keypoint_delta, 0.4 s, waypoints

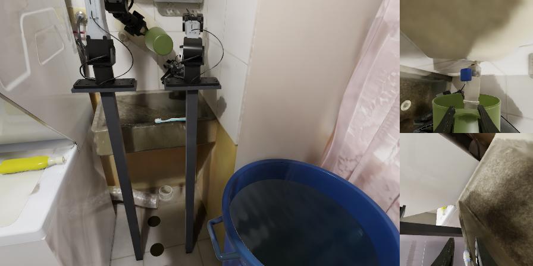R -178 418 1157, -89 32 -34, 10 84 53, 27. L -273 186 1229, 39 49 78, 54 -80 24, 29. Camera 550, 2 54 84, 100 -4 0

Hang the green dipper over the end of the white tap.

R500501500500496499501503503 L492504511488523491520477505
